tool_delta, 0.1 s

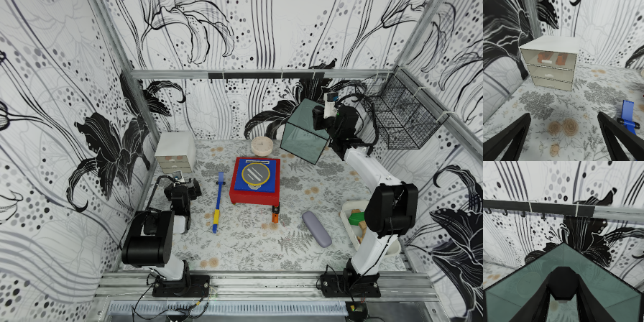R 317 550 718, -18 14 97, 98 -2 19, 36. L -268 793 521, -21 32 92, 97 -2 23, 94. Camera 901, -1 77 63, 100 1 0

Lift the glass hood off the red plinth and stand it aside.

R478520524501508501485 L500500500
